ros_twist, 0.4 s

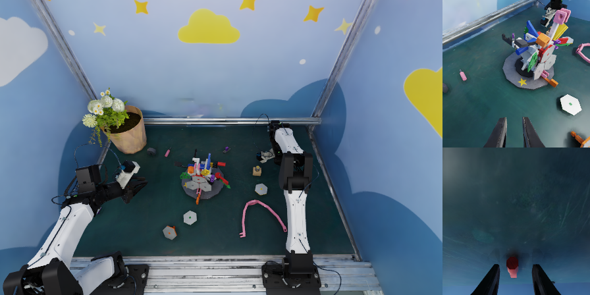R 493 -369 24, -1 -37 -93, 100 -10 3, 33. L 286 238 189, 59 -65 -47, -74 -67 0, 19. Camera -122 -54 889, 63 0 -77, 0 -100 0

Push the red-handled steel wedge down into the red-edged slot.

right_twist: {linear: {x: -0.004, y: -0.005, z: -0.010}, angular: {x: 0.00, y: 0.02, z: 0.00}}
right_gripper: {position: 0.033}
left_twist: {linear: {x: 0.000, y: 0.000, z: 0.000}, angular: {x: 0.00, y: 0.00, z: 0.00}}
left_gripper: {position: 0.018}
